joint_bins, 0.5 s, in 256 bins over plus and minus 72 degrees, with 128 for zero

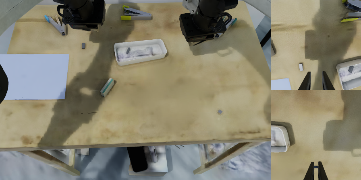R joints 18 133 117 -67 0 7, 461 -156 64, 13 5 -99, 21 -98 -2, 8. L joints -20 138 125 -61 0 -16, 504 125 70, 27 -9 -96, -8 -99 7, 20. Camera 57 5 555, 45 0 -89, 0 -100 1

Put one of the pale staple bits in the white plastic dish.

143 144 145 134 128 110 3 131 134 129 127 127 126 57
